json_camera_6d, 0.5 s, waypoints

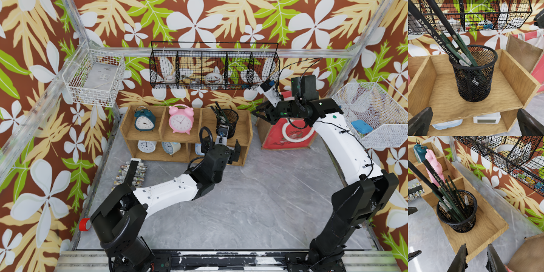R 199 -95 790, -66 -5 75, 62 -60 51, 25. L 73 14 800, 24 -60 76, 97 21 -14, 93. Camera 872, 1 -64 -77
{"right": {"position": [0.199, -0.095, 0.790], "rotation": [-0.422, -0.799, -0.428, 0.621, -0.599, 0.506], "gripper": 0.025}, "left": {"position": [0.073, 0.014, 0.800], "rotation": [0.073, -0.770, -0.633, 0.968, 0.207, -0.141], "gripper": 0.093}}

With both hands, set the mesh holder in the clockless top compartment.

{"right": {"position": [0.199, -0.095, 0.793], "rotation": [-0.425, -0.801, -0.421, 0.624, -0.596, 0.505], "gripper": 0.024}, "left": {"position": [0.073, 0.014, 0.800], "rotation": [0.070, -0.771, -0.633, 0.968, 0.205, -0.143], "gripper": 0.094}}
